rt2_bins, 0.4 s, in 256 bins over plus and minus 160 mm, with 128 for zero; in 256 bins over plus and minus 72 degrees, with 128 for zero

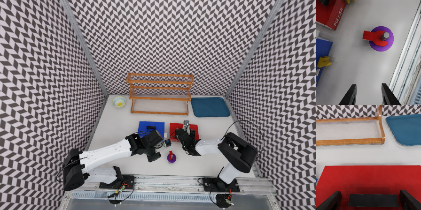R 329 -118 74, 87 -5 -49, -6 -100 0, 87. L 131 65 136, 14 -38 -91, -94 -34 0, 38. Camera -139 46 908, 64 3 -77, 3 -100 -1

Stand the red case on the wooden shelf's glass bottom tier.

0 128 128 128 128 128 128 16 128 128 128 128 128 128 151
